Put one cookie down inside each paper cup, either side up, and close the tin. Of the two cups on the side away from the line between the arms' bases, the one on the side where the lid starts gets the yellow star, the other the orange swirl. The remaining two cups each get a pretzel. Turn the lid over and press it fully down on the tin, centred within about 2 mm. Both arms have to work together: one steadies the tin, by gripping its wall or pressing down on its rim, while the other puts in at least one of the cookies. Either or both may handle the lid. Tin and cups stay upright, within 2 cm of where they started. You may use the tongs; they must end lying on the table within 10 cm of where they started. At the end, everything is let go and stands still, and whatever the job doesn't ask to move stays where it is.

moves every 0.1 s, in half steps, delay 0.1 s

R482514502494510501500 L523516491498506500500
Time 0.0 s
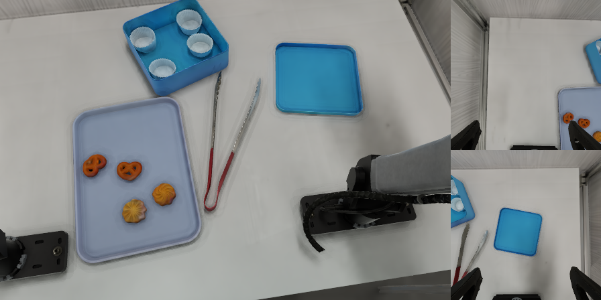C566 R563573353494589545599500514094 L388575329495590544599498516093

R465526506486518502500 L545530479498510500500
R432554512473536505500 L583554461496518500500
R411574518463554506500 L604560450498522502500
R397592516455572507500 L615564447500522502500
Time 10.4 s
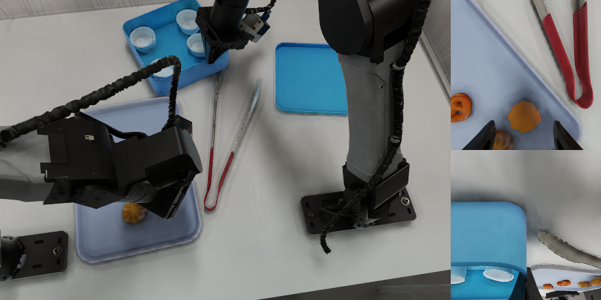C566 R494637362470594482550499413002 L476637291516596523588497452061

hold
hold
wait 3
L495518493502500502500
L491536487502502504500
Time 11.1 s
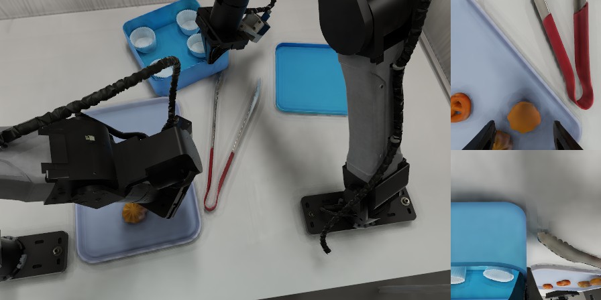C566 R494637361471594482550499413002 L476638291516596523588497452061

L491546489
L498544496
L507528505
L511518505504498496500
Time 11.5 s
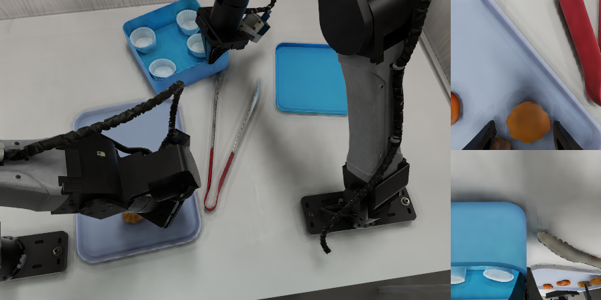C566 R494637361471594482550499413002 L474646289512597522587500451061

L511508505
L507502505
L504500504
L502500504
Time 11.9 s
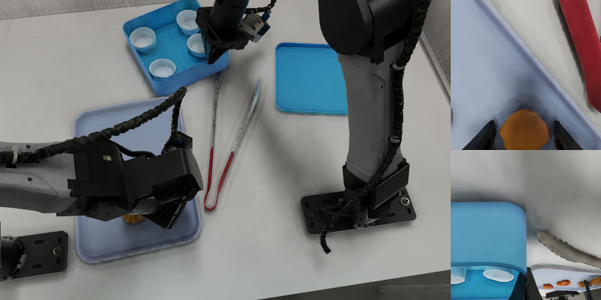C566 R494637361471594482550499413002 L475647289514597522588499452061

L500500504
L500500504502500500493
L498500504502500500493
hold
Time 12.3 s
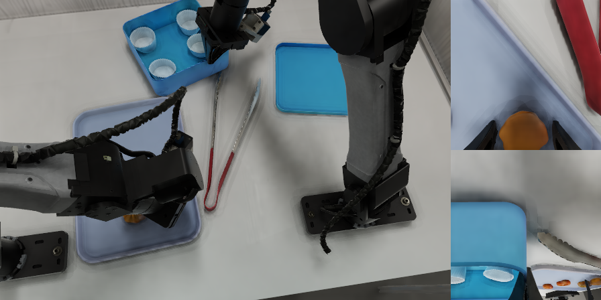C566 R494637361471594482550499413002 L475647289514596523588499452055

hold
hold
hold
L498500500500502500460
L498500500500502500460
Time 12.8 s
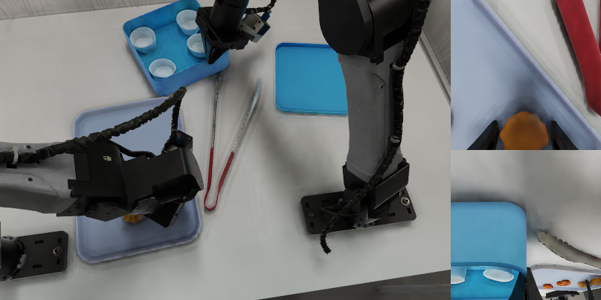C566 R494637361471594482550499413002 L475647290514596524588500452042

L500500496500502500460
L500500496498502500460
L500500498498500500460
L502474498
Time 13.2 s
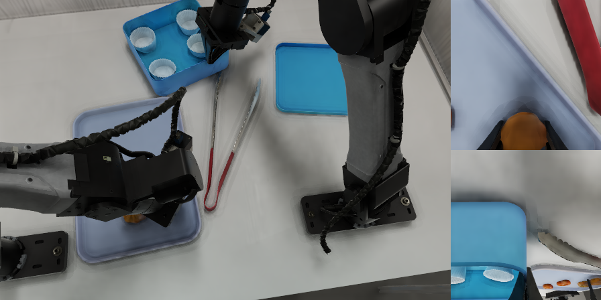C566 R494637361471594482550499413002 L475647290514596524588500452042

L502448496
L503402506500500498490
L510360519501500494490
L501360563502502496490
L479386598504502504490
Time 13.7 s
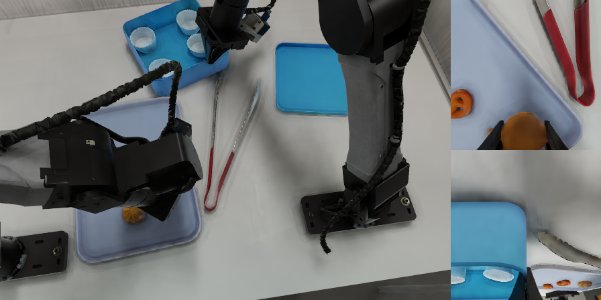C566 R494637361471594482550499413002 L478631293517595526588497452042

L453438627502504516490
L450468635502510520490
L460486638502516518490
L469488643504518517490
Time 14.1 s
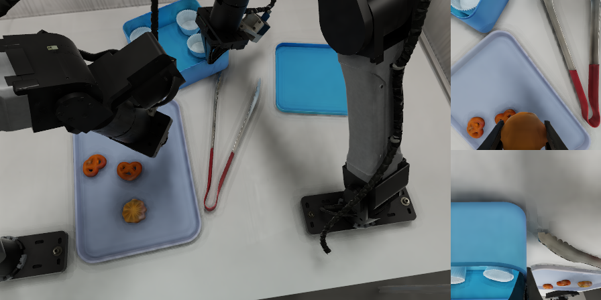C566 R494637361471594482550499413002 L469624316508596528590505456042

L477484648507520513490
L480480653509520511490
L480482655509518509490
L478484657509516509490
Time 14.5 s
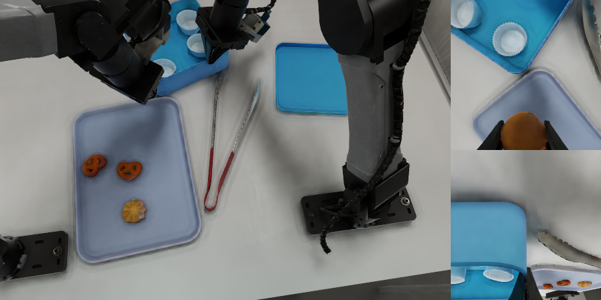C566 R494637361471594482550499413002 L463624341502595530587513453042

L476486658509514509490
L474486658509514511490
L473492652509514511490
L471498646509512513490
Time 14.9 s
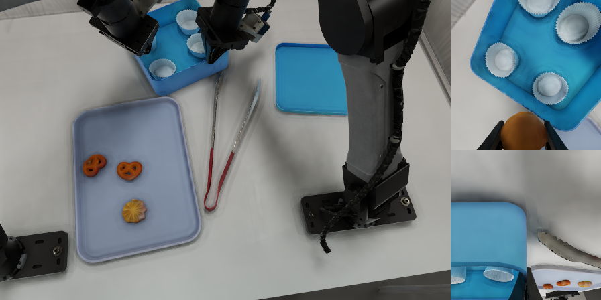C566 R494637361471594482550499413002 L459624367499594534585519451042

L478516606507510511490
L484532573505508509490
L492526533501506506490
L501508524504504502490
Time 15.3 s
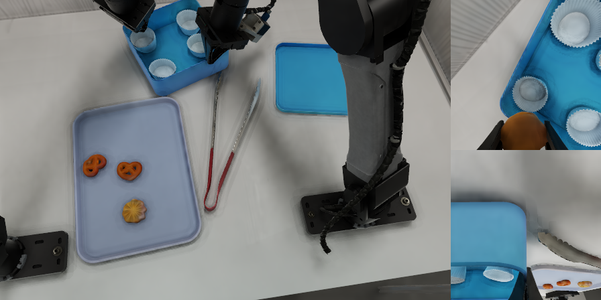C566 R494637361471594482550499413002 L455630378495594534582523448042

L503492523506502499490
L505484525508502497490
L505484523508500497490
L503484523508500497490
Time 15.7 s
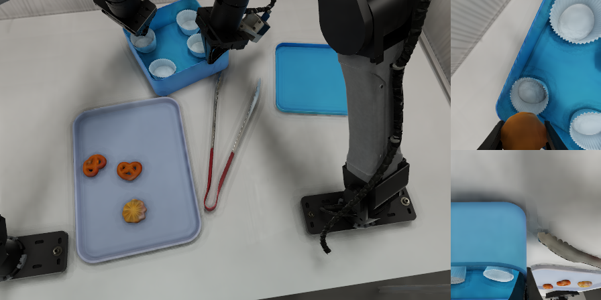C566 R494637361471594482550499413002 L455630379495594535581524447042

L504488521506500497490
L500494514
L499500506
L500504500
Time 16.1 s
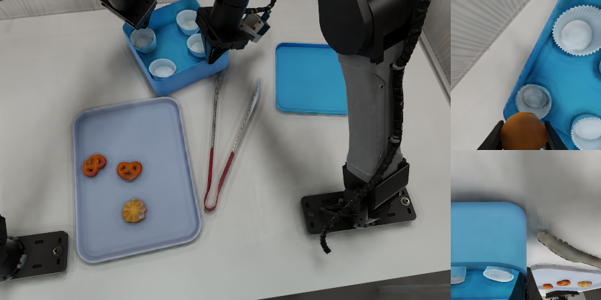C566 R494637361471594482550499413002 L455628382496593537582524448042

L500504498
L500504498
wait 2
L502512502505496507490
L504524504511494513490
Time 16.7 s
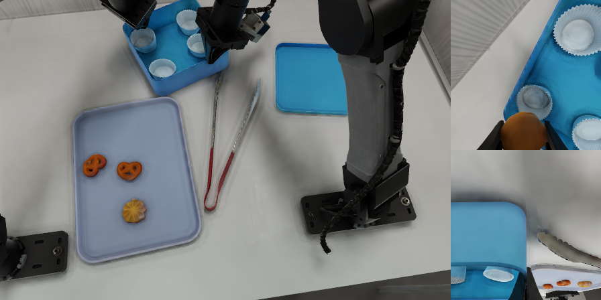C566 R494637361471594482550499413002 L455628382496593538582525448042

L504540504510494515490
L500556498507494513490
L500554496503496506490
L498542498502496504490
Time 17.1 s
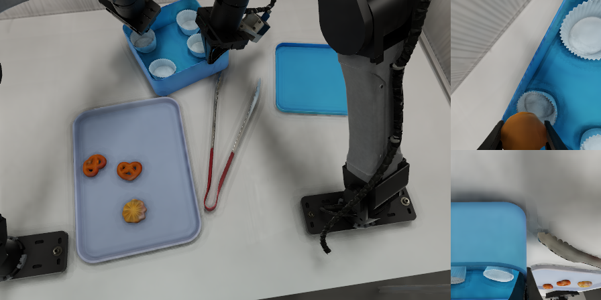C566 R494637361471594482550499413002 L455635383490591541580531449042

L500522500
L502512500
L498508496502496500514
L498508496502496500506
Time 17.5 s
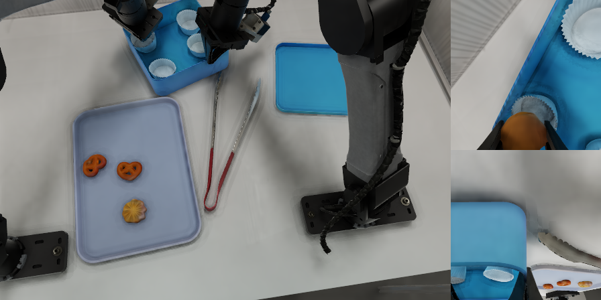C566 R494637361471594482550499413002 L455637383490590541580532450042

L498508496502496500505
L496506496
L497504494
L499502494
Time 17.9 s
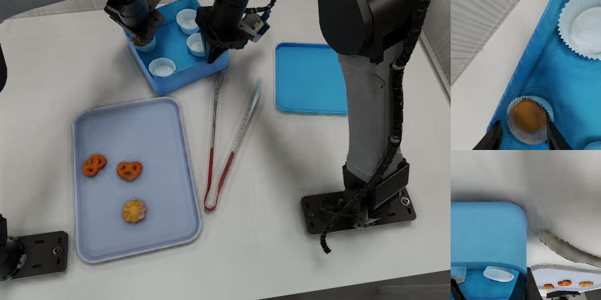C566 R494637362470594482549499413002 L456638383489590542581532451048

L500498496
L500476498
L500456500
L501420494502500498500
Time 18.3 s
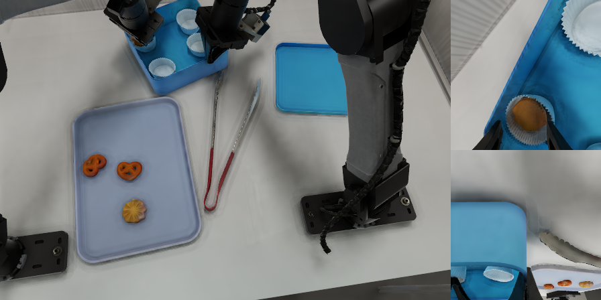C566 R494637362470594482549499413002 L455638382488591541581532451048

L505382491505500494500
L508388449505500491500
L506402408504500486500
R502500498500500500523 L509436368500502484500
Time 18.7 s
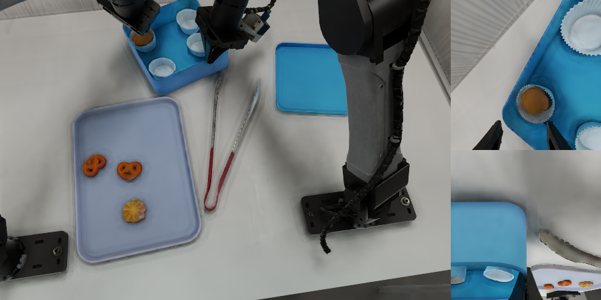C566 R494637362470594482549499413002 L455626377490590542582532453048

R502500498500500500523 L515468355496502481500
R502500498500500500516 L521486351494502479500
L523488354497500475500
R508478503 L525486354499498474500
